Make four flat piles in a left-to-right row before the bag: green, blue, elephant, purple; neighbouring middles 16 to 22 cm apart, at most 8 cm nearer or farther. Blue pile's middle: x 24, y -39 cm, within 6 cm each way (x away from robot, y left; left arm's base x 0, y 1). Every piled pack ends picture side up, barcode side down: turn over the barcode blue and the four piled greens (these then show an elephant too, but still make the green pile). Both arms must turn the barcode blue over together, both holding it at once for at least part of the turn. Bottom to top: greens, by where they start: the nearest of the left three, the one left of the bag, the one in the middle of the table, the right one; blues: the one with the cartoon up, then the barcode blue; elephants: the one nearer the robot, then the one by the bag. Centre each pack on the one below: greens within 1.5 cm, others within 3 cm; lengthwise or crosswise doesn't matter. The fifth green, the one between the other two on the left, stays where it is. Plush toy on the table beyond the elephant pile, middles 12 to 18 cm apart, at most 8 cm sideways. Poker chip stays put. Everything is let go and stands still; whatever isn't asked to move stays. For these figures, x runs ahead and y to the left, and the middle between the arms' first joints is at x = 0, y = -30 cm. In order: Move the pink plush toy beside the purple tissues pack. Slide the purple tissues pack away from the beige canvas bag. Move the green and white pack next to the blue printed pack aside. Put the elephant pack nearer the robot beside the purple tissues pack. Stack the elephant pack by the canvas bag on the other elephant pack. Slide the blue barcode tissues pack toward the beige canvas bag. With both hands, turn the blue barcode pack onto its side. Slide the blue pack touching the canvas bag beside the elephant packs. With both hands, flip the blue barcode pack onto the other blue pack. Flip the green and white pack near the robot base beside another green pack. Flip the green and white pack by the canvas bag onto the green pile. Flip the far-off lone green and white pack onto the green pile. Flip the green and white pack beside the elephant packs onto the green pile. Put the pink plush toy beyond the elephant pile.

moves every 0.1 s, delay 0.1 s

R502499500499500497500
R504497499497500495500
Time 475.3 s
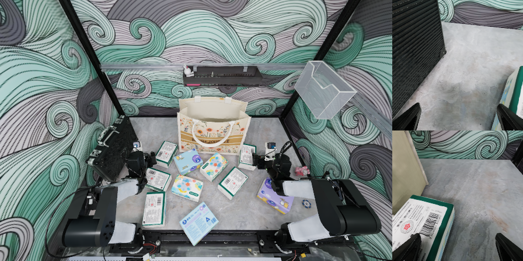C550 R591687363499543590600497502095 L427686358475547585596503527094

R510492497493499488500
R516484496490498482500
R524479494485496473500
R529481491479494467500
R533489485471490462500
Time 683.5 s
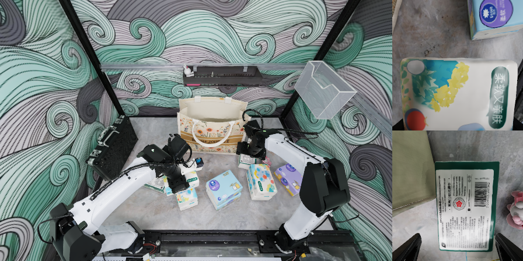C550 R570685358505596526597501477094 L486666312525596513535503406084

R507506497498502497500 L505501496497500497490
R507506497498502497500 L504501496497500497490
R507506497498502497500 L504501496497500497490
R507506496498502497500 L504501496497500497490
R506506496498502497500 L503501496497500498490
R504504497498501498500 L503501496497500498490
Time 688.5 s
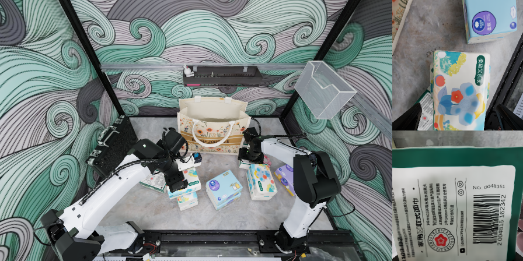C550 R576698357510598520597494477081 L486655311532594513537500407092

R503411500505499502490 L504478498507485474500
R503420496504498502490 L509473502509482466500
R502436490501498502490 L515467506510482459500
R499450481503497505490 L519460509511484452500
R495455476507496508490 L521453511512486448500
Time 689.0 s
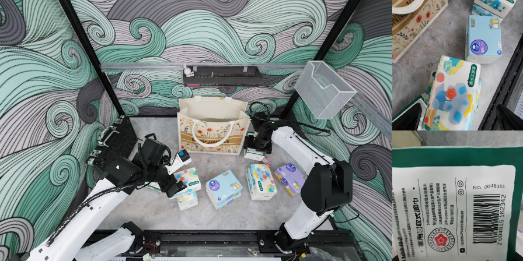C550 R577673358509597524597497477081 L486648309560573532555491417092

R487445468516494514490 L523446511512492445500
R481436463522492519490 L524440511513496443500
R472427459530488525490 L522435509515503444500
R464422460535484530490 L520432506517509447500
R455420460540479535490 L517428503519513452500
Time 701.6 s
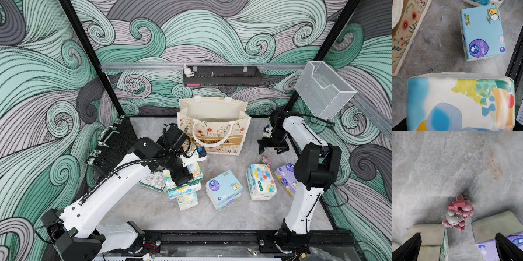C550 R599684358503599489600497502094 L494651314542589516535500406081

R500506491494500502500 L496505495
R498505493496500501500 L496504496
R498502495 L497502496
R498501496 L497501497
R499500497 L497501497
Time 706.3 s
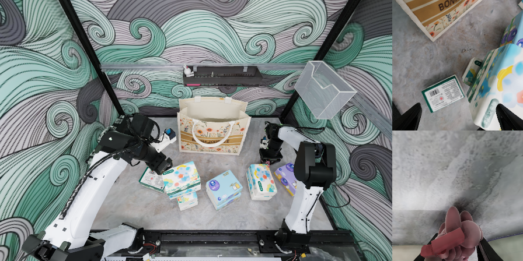C550 R599699353503598483600498502047 L462647327525590536581501441092

R497442503502497500490 L431539529504451497500
R494455499501495500490 L440536525506457498500
R483478500500486500490 L460523520507470498500
R473495505500479500490 L474512516507480499500
R470508509501478500490 L487501513506489499500
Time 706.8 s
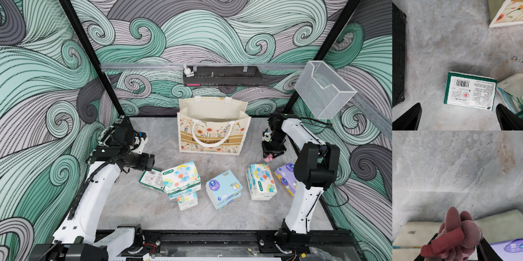C550 R596688355503599483599499511047 L440662333506589545599501487092

R475518511502480500490 L493498509504493500500
R488519510502488500490 L496499505502495500500
R496517507502493500490 L497501503501496500500
R499509506502497499490 L497501502500497499500
R499504506502498499490 L497501501
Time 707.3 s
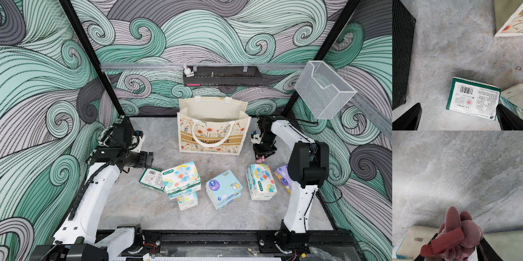C550 R590694356505599484597500526047 L439661335504587549600501490092

R499502505 L498502501
R499502504 L497502501
R499501503 L497502501
R499501503 L497502501
R499501503 L497502501
R499501503 L497502501
R499501503 L497502501
R499501503 L498502501
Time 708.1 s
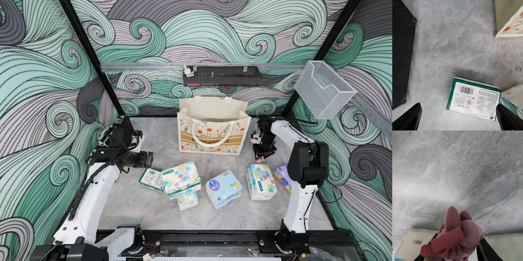C550 R590694357505599484597500526046 L439661335504587549600500491092

R499501503
R499500503
R499500502
hold
R500499502
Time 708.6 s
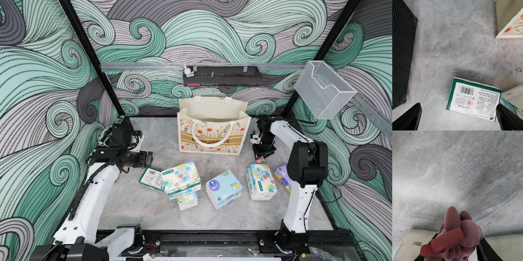C550 R590694357505599484596499527046 L438661335504587549600500492092

hold
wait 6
R500502501
R500505501
R499513501
R499519500
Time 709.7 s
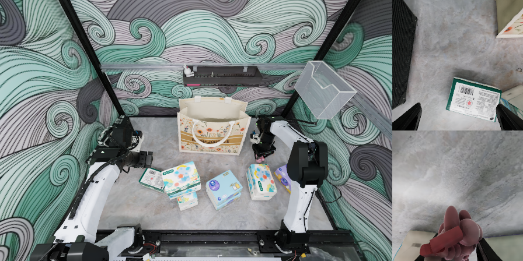C550 R590695358506599486596498527037 L438662335504587549600500492092

R500524498499500500465
R500524497499500500466
R500517498500500500466
R500510499500500500466
R500506499500500500540
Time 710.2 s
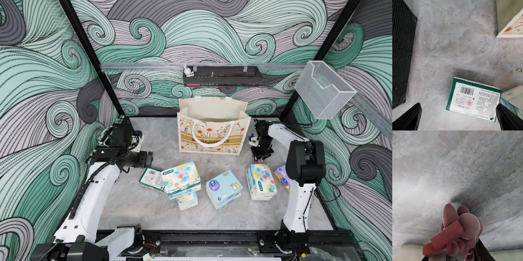C550 R590701358506599485596498527036 L438662335504587549600500492092

R500505498500500500540
R500505497499500500540
R500505496499500500522
R500504496498500500517
R500504496498500500508
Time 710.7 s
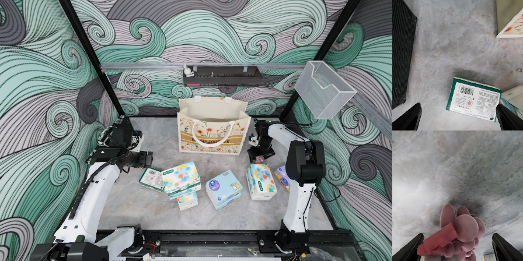C550 R590702359506599487596498528093 L438662335504587549600500492092

R500504495
R500503495
R500502496
R500503496
R500502496
R500502496
R500502496
R500500496
R500497496
R499481499
R499465501
R498454503
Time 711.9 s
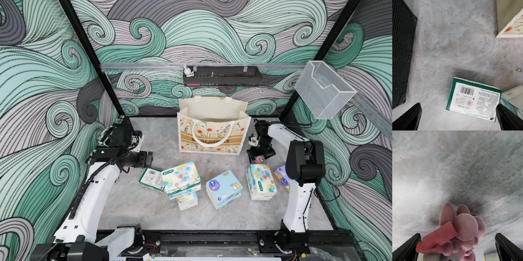C550 R589699359506599486596498528094 L438662335504587549600500492092

R499452501
R510454488506504504500
R521455479514507507500
R538442471530511510500
R551422477548514511500
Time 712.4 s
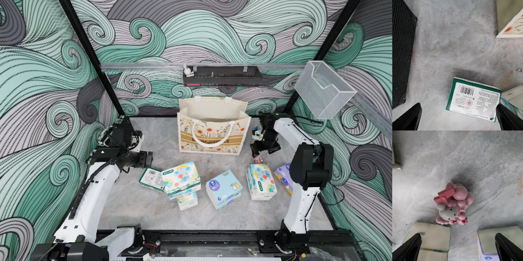C550 R594684355502600494597500523094 L438662335504587549600500492092

R549420489554512508500
R540428499552508504500
R520457511535502502500
R505481515519498502500
R499493515510497502500
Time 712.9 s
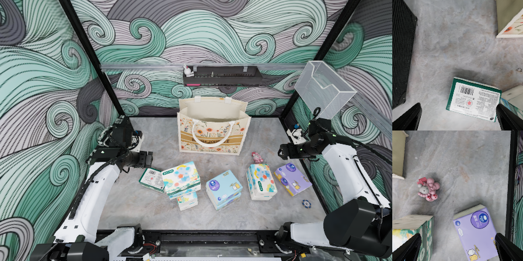C550 R610661348499590543600497508094 L438662335504587549600500492092

R498496511507498502500
R498496507505499502500
R499496506505499502500
R499496505504499502500
R499496505504500501500
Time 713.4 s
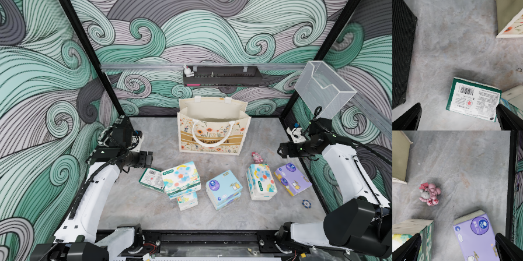C550 R610661349498590544600497509094 L438662335504587549600500492092

R499496505504500501500
R500496505504500501500
R500496505504500501500
R500496505504500501500
R500496505505500501500
R500496505504500501500
R499496504504500501500
R499496503504500501500
R499496503504500501500
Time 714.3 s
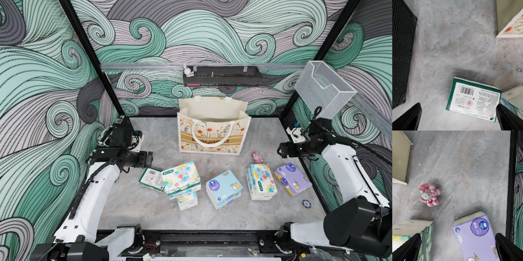C550 R610661349498589545600497509094 L438662335504587549600500492092

R499496503503500501500
R499496503503500501500
R499496503503500501500
R499495503503500501500
R499496503503500501500
R499495503503500501500
R499496503503500501500
R499495503503500501500
R499495503503500501500
R499495503503500501500
R499495503503500501500
R499495503503500501500
R499496502503500501500
R500496502503500501500
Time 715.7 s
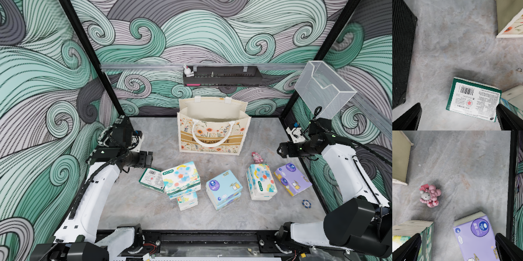C550 R610661350498589546600498510094 L438662335504587549600500492092

R500496501
R500497500
R501497500
R501497500
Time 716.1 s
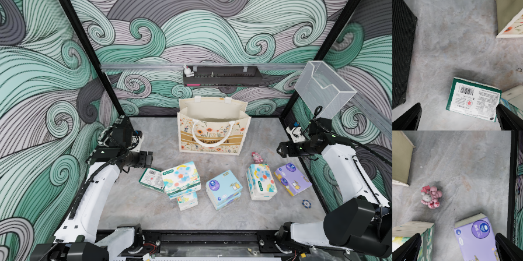C550 R609661350497589546599498510094 L438662335504587549600500492092

done
